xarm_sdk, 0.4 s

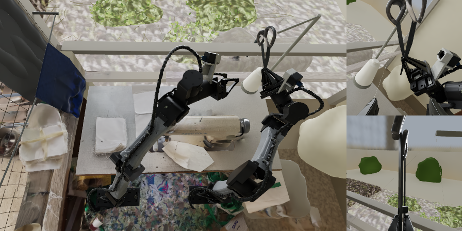R 427 -378 452, 86 45 23, 45 -89 4, 8. L 375 -227 480, 43 -90 -6, -71 -38 59, 57. Camera 21 3 1018, 38 -5 -93, -3 -100 4
right.set_servo_cartesian([427.3, -377.9, 451.6, 9.7, -76.5, -162.5])
right.set_gripper_position(68)
left.set_servo_cartesian([375.3, -226.6, 479.7, 95.5, -53.4, 21.0])
left.set_gripper_position(517)

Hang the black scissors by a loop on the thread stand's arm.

right.set_servo_cartesian([437.1, -391.0, 439.1, -5.2, -77.9, -148.1])
right.set_gripper_position(0)
left.set_servo_cartesian([373.2, -224.5, 484.4, 94.3, -53.6, 21.9])
left.set_gripper_position(526)
